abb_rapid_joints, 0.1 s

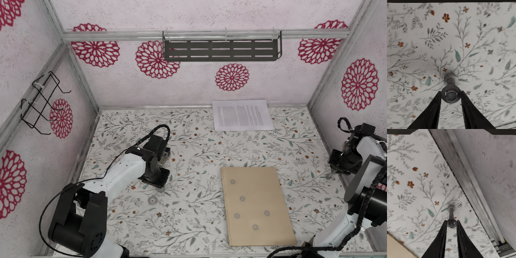R joints -33 108 80 -52 0 0, 329 -512 69, 16 -10 -98, -53 -85 0, 18. L joints -21 90 59 -49 1 0, 285 194 74, 18 -8 -98, -37 -93 0, 36. Camera -123 56 882, 64 0 -77, -1 -100 -1
T_ROB_R: MoveAbsJ [-33.0,108.0,79.9,-51.8,-0.4,-0.4], vmax, fine, tool0;
T_ROB_R: g_MoveTo 18.4;
T_ROB_L: MoveAbsJ [-20.8,89.8,59.2,-48.6,0.5,0.4], vmax, fine, tool0;
T_ROB_L: g_MoveTo 36.0;

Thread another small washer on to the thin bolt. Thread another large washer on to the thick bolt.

T_ROB_R: MoveAbsJ [-33.1,109.9,79.8,-50.7,-0.4,-0.4], vmax, fine, tool0;
T_ROB_R: g_MoveTo 11.9;
T_ROB_L: MoveAbsJ [-20.9,91.6,58.9,-47.5,0.6,0.3], vmax, fine, tool0;
T_ROB_L: g_MoveTo 29.0;
